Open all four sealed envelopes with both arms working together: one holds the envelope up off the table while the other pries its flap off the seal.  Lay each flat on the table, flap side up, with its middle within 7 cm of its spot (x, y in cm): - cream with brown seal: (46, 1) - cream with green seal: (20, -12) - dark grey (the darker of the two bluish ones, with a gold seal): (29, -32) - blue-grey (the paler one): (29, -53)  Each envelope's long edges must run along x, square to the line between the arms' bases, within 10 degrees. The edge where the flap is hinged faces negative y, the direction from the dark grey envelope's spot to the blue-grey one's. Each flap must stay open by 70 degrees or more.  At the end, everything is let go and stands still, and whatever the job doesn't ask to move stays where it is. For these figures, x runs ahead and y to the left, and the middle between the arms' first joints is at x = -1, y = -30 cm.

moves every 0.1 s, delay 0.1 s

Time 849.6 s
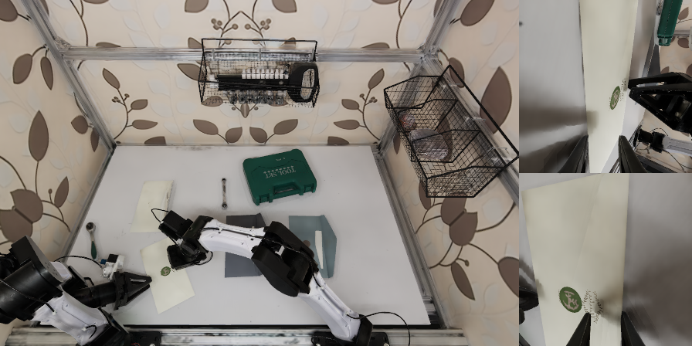C551 R440720341457590498581539544026 L422718327578546542540411523026

R495482503503500505500
R495486503503500504500
R495489503503500504500
R495492503502500503500
R495495503502500503500
R495496503502500503500
R495498503
R495500503502500502500
R495503503
R495502503
R495502503
R495502503
R495502503
R495502503
R495502503
R495502503
R495502503
R495492503
R495482503
R495480503502500504500
R494478502504500506500
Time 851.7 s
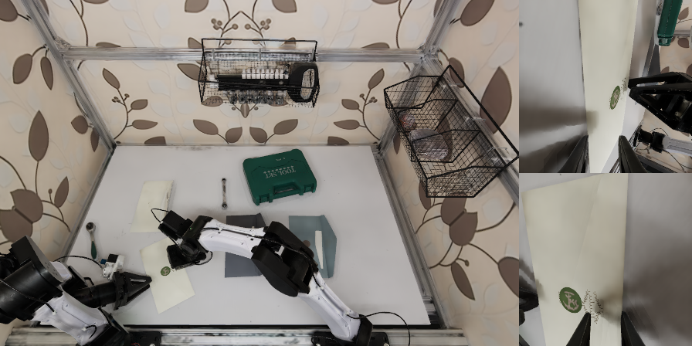C551 R440720341457590498581539544026 L422718327578546542540411523026

R494480502504500506500
R494482502503500505500
R494486502503500505500
R494489502503500504500
R494492502502500504500
R494494502502500503500
R494496502502500503500
R494498502502500502500
R494500503
R494502503
R494502502
R494502502
R494502502
R494502502
R494502502
R494502502
R494502502
R494502502
R494498502
R494494502
R494490502
R494486502
R494481502
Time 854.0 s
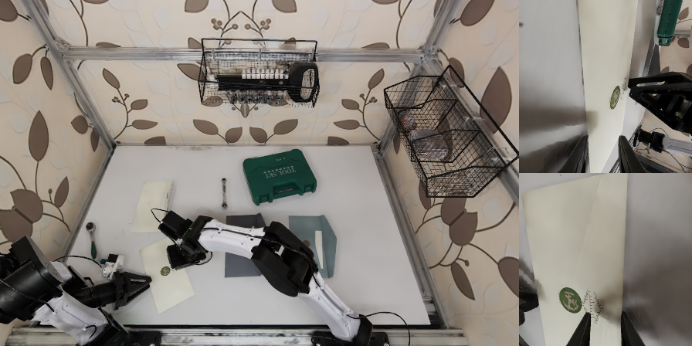C551 R440720341457590499581539544026 L422718327578546542540411523026

R494477502
R494477502
R494478502501500503500
R494479503502500504500
R493480504502500504500
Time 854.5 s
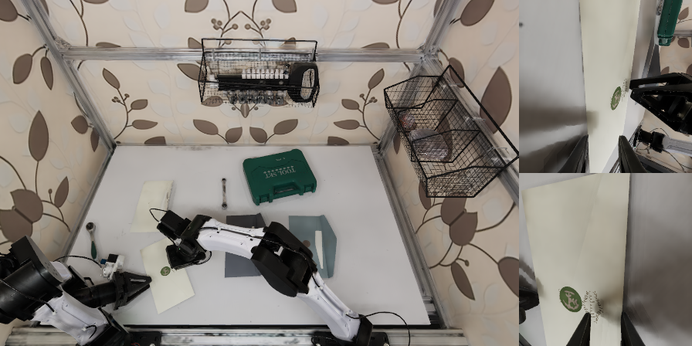C551 R440719341459591498582538544026 L422718327578546542540411523026

R493480503502500504500
R493480503502500504500
R494482503502500504500
R495485503502500504500
R495486502501500504500
